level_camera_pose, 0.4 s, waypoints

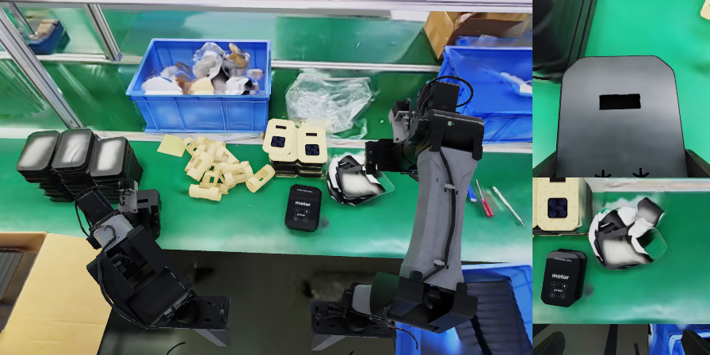R 271 552 401, 2 90 44, 100 0 -4, 92. L -364 791 395, -4 78 62, 99 -3 10, 92. Camera 846, -1 83 55, 100 1 0
R568638350502590544600500496092 L409698349496578562599497510092

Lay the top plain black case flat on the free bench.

L409697349493577563599499512092
